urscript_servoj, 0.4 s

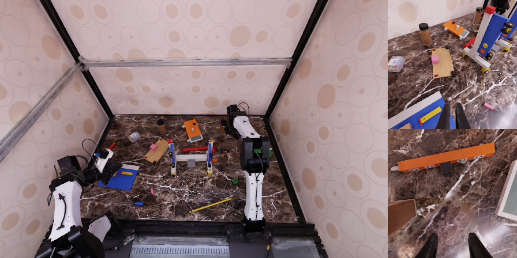R joints 5 131 113 -55 13 43, 514 -300 73, 30 -20 -93, -64 -76 -4, 37. L joints 33 55 42 -52 58 58, 235 290 196, 66 -58 -47, -64 -77 5, 9. Camera -121 -72 885, 64 2 -77, 2 -100 -1
servoj([0.0843, 2.2883, 1.9688, -0.9566, 0.2251, 0.7531]) # right
rq_move(154) # right
servoj([0.5774, 0.9523, 0.7280, -0.9078, 1.0102, 1.0121]) # left
rq_move(231) # left

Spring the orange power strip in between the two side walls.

servoj([0.0475, 2.3291, 2.0157, -0.8301, 0.2558, 0.5486]) # right
rq_move(153) # right
servoj([0.5765, 0.9308, 0.7468, -0.9104, 0.9715, 1.0203]) # left
rq_move(234) # left
